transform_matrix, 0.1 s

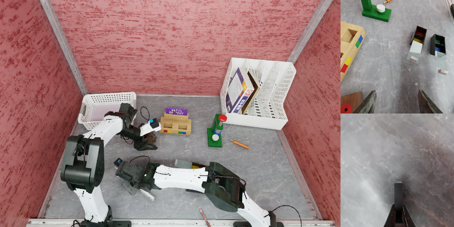R 190 226 32, 30 41 -86, 81 -58 0, 10. L 334 127 122, -1 -77 -64, -98 -11 15, 59. Camera -128 71 884, 64 -2 -77, 0 -100 2
right matrix: 0.503 0.812 0.296 0.190 0.699 -0.584 0.412 0.226 0.507 -0.001 -0.862 0.032; gripper: 0.010
left matrix: 0.189 -0.982 -0.010 0.334 -0.629 -0.113 -0.769 0.127 0.754 0.151 -0.639 0.122; gripper: 0.059

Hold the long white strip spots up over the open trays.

right matrix: 0.484 0.818 0.311 0.185 0.708 -0.575 0.411 0.220 0.515 0.021 -0.857 0.057; gripper: 0.000
left gripper: 0.060
